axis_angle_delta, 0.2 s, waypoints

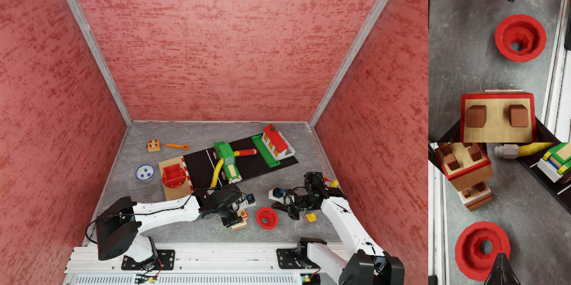R 172 -200 106, 16 69 -71, 97 -23 0, 0. L 151 -46 102, 16 -56 -81, -96 -27 -1, 63. Camera -119 58 886, 63 -1 -78, -1 -100 1

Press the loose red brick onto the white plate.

left position: -0.2 0.0 -0.3; rotation: -0.90 0.09 0.43 0.1; gripper: 2.2
